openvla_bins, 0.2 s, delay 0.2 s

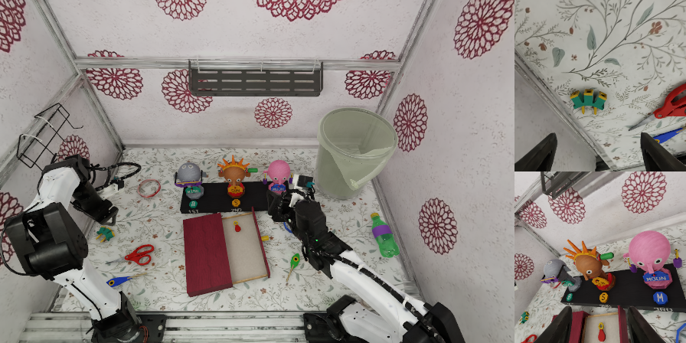R 61 70 786, -42 -52 74, 82 13 55, 52. L -521 154 875, -6 64 76, 88 40 -26, 79. Camera 887, 1 -64 -77

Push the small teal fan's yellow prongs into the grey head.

149 123 120 134 137 115 139 123 130 140 120 127 130 214
